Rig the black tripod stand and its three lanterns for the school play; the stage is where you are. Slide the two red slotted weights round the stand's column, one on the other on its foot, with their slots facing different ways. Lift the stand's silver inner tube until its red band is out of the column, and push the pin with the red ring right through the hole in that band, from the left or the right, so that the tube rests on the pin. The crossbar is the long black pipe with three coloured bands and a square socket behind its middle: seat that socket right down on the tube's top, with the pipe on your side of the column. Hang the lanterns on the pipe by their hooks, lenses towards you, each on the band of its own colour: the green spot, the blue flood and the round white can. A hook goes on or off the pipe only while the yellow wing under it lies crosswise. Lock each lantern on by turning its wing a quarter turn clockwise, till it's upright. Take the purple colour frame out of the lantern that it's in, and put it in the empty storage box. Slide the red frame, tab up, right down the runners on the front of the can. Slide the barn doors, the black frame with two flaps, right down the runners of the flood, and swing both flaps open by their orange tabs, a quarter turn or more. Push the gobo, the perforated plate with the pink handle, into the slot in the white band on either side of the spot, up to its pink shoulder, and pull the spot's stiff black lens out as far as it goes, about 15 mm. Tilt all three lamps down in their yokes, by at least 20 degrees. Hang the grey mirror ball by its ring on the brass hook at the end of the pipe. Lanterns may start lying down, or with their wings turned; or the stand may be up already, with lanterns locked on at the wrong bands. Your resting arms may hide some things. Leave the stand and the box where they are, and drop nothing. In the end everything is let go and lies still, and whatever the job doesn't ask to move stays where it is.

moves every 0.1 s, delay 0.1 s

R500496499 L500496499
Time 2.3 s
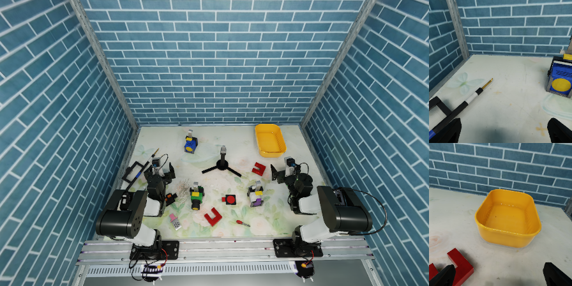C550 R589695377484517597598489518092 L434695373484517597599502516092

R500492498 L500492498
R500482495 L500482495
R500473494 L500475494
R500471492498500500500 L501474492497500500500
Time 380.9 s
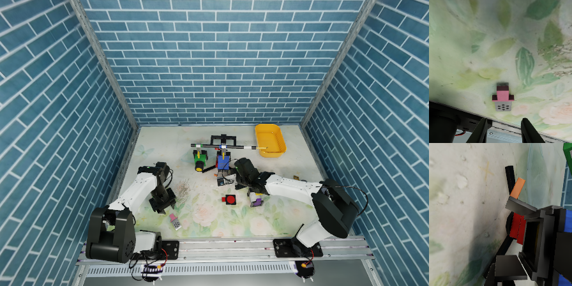C550 R523701364458573554483435575006 L452706318516597482581497558037

R499498500499495496500
R499498500499497498500
R499498499499497499500
R499498500499497499500
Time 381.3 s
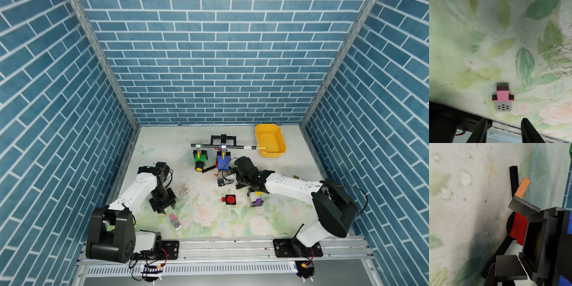C550 R523701364459574553479436574006 L452706318516597482581497558037

R499498499
R499498499
R499498499
R499498499
R499498499
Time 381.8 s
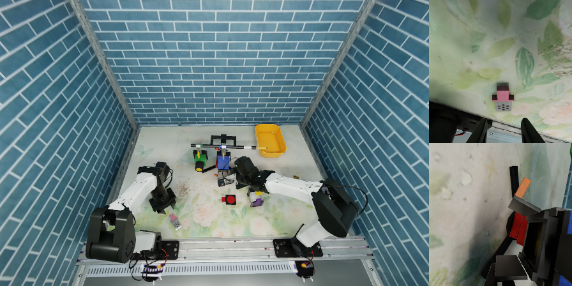C550 R523701364459575552478436574006 L452706318516597482581497558037

R499498499
R498499499
R498499500
R498499500
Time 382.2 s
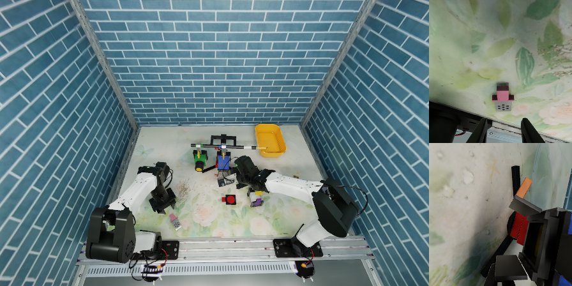C550 R524700364459575551476437574006 L452706318516597482581497558037

R499499500500500501514
R499500500500500500512
R499499500500501501507
R498498501
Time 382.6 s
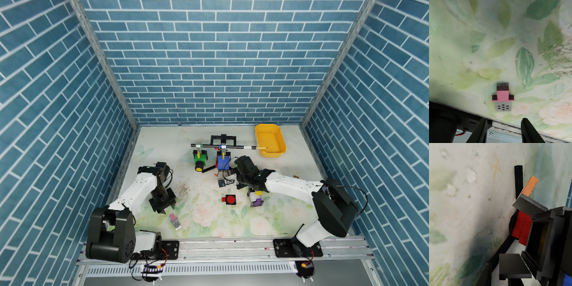C550 R524701364460577550475438574018 L452706318516597482581497558037

R497496502
R497496502
R498489501
R499482499
R501474497
R502466494502501503500
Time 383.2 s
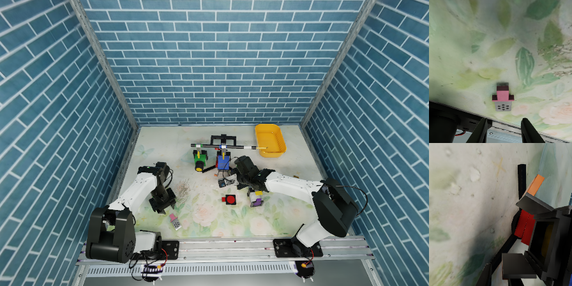C550 R525701363461578549474440575018 L452706318516597482581497558037

R502465494503501503500
R502468496503501504500
R501478498503501503500
R500485499503501503500
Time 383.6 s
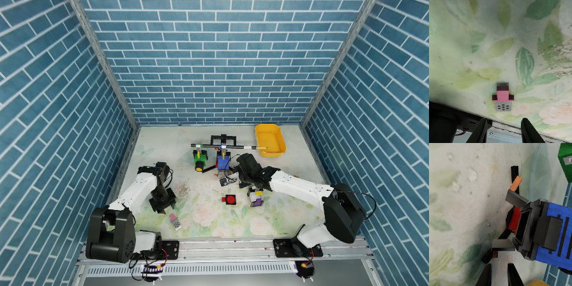C550 R526695361461578549474439575018 L452706318516597482581497558037

R498487500503501503500
R497486502503501504500
R497485502504501504500
R496485502504501504500
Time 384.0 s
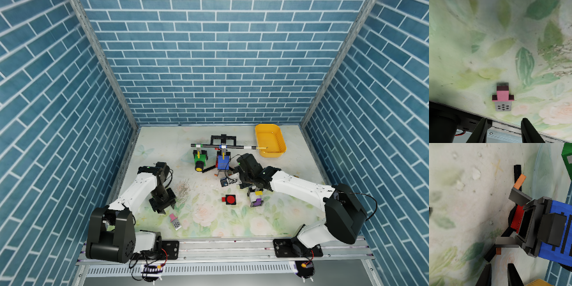C550 R527695361461579548473440576018 L452706318516597482581497558037

R496485503504501504500
R496485503504501504500
R496485503504501504500
R496484503504501504500
R496484503504501504500
R496485503504501504500
R496486503504501504500
R496487503503501504500
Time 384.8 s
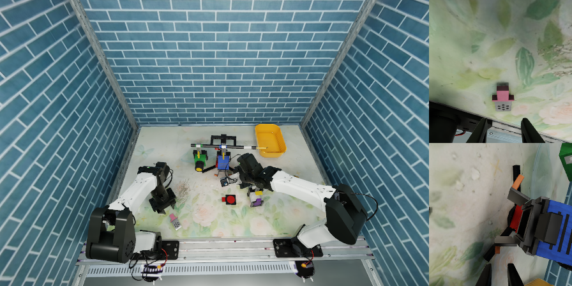C550 R527694361461578549473440576018 L452706318516597482581497558037

R496487503503501504500
R496487503504501504500
R496487502504501504500
R496487503504501504500
R497488503503501503500
R496488503503501503500
R496488502503501503500
R496489502503501503500
R497489502503501503500
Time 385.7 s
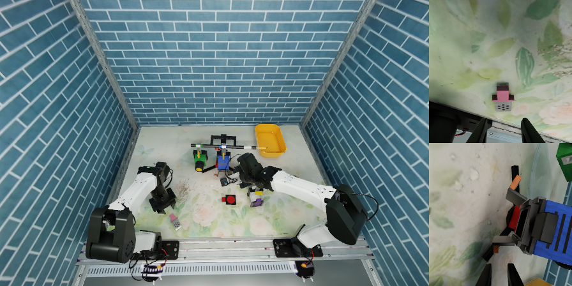C550 R527694361461578549474440575018 L452706318516597482581497558037

R497490502503501503500
R497490502503501503500
R497490502503501503500
R497489502503501503500
R497490502503501503500
R497490502503501503500
R497491502503501503500
R497491502503501503500
R497491502503501503500
R497492502503501503500
R497492502502501503500
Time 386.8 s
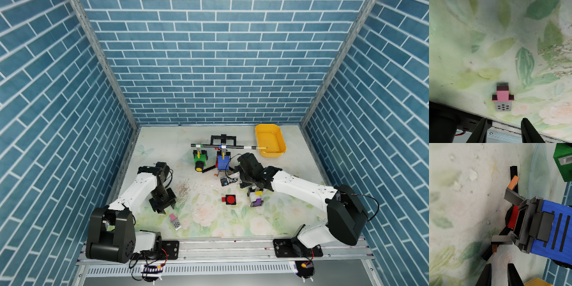C550 R527693361461578549474439575018 L452706318516597482581497558037

R497493502502501502500
R497495501
R497495501
R497495501
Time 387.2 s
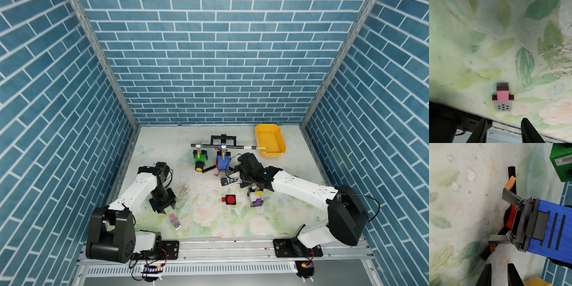C550 R526692361460577550474438574018 L452706318516597482581497558037

R498495502
R498495502
R498495502 L500507498499499500500
R498495502 L500513497
R498495502 L501521495498498499500
R498495502 L502526492497498499500
R498496501 L503524494498498499500
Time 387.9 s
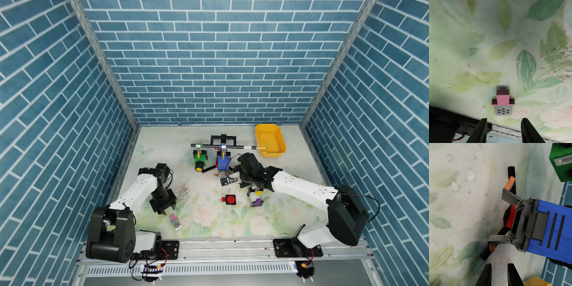C550 R526692361460577550475438574018 L452709318516597482581497558037

R498497501 L503520496
R498498500 L503513499
L502509498
L502507497
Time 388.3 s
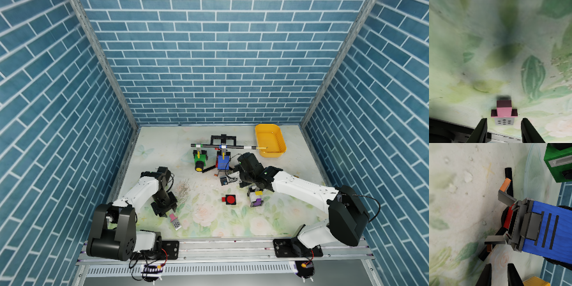C550 R526691361460576551476437574018 L453713317517597483581496559037

L501506496497498500500
L501506495497499500500
L501506494497499500500
L501505495
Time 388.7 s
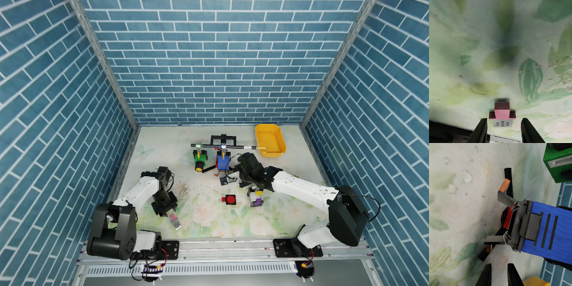C550 R526691361460576551476437574018 L453713318517597483581496559037

L500505494497499500500
L500505494497499500500
L500505494497499500500
L500505494497499500500
L500505494497499500500
L500505494497499500500
L500504495
L500503497
hold
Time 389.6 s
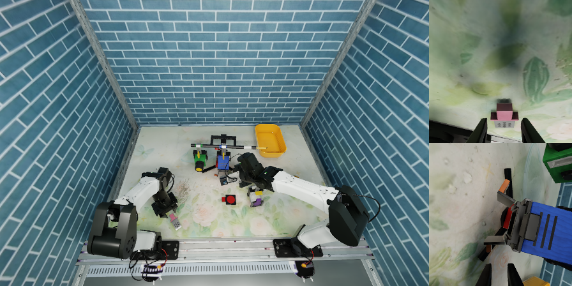C550 R526691361460576551476437574018 L453714316517597481581497559037

hold
L501504499
L501507498
L502508497
L502509498
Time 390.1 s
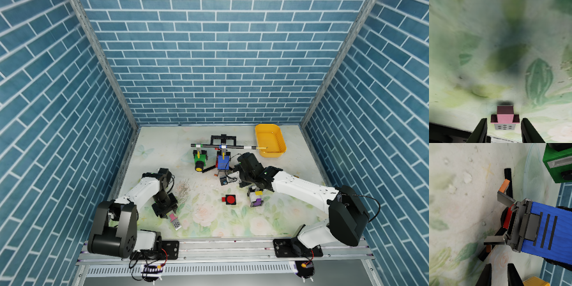C550 R526691361460576551476437574018 L453716316517597481580498559037

L502509499
L502507500
L502504501
L501502502
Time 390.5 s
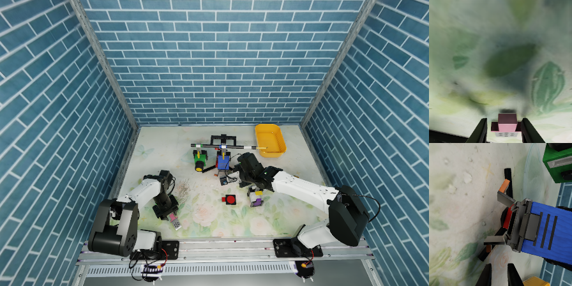C550 R526691361460576551476437574018 L453718315517597480580498559037

hold
hold
hold
L500500499500499500463
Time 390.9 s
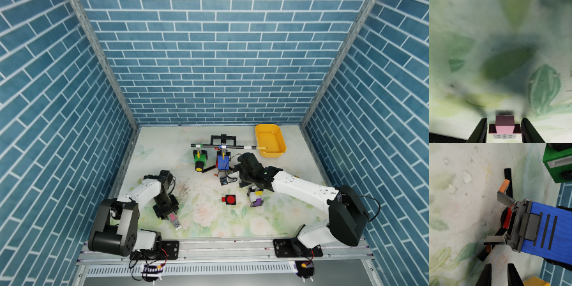C550 R526691361460576551476437574018 L453718316517597481580497559037

L500500499500499500463
L500500500500500500484
L500500500500500500484
L500500500500500500484
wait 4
R504494495 L500491500
R508487491 L500482500
R515478481499505502500 L500472513508496495490
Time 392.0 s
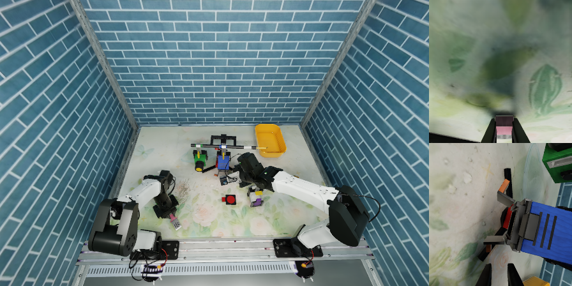C550 R526690361459575551476437574018 L453718315517597481580498560017

R520474473497509503500 L500463528517492490490
R524479467494517507511 L499462548530485481490
R528489465491524509511 L499464562539482475490
R530500466488530510514 L501466570545482472490
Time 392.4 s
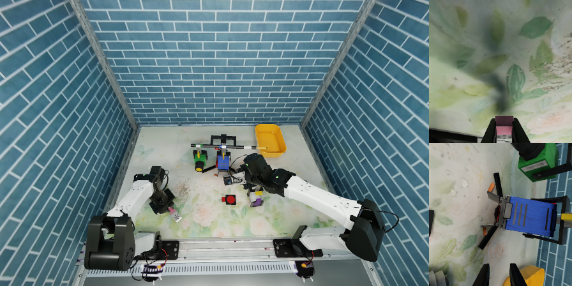C550 R529678354457571556488434574025 L452709324528596502570478568017

R532509467487533511508 L503468574548484472490
R533514470487534512512 L505469569545486475490
R533514473489535513508 L504466567543487477490
R532514477491535514512 L502463562540488481490
